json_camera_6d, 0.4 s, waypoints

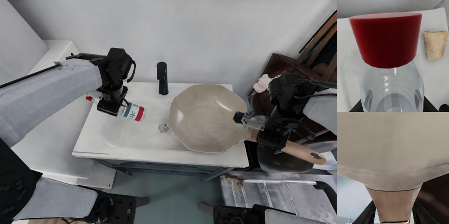R 339 93 473, 28 53 80, 54 -78 32, 52. L -213 -28 534, -33 27 90, 24 -90 36, 62. Camera 560, -4 -52 -85
{"right": {"position": [0.339, 0.093, 0.473], "rotation": [-0.793, -0.345, 0.501, 0.541, -0.777, 0.321], "gripper": 0.052}, "left": {"position": [-0.213, -0.028, 0.534], "rotation": [-0.912, -0.339, -0.232, 0.243, -0.901, 0.360], "gripper": 0.062}}

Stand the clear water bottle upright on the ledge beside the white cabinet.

{"right": {"position": [0.293, 0.123, 0.507], "rotation": [-0.822, -0.395, 0.411, 0.557, -0.708, 0.434], "gripper": 0.011}, "left": {"position": [-0.308, -0.123, 0.432], "rotation": [-0.609, -0.499, -0.616, 0.361, -0.866, 0.345], "gripper": 0.043}}
